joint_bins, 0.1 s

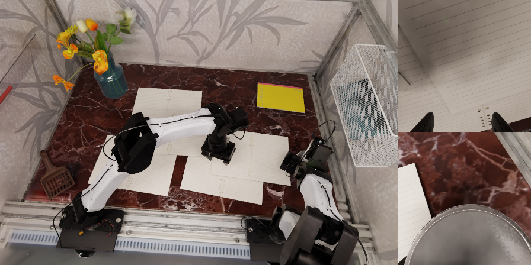R joints -23 57 18 -15 1 1, 228 -407 48, 54 -26 -80, -43 -90 0, 95. L joints -57 135 117 -68 8 -37, 229 -107 54, -10 -13 -99, -35 -92 15, 58. Camera -162 -43 860, 53 2 -85, 6 -100 2

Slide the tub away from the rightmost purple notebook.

129 128 128 128 129 130 255 128 128 128 128 128 128 159
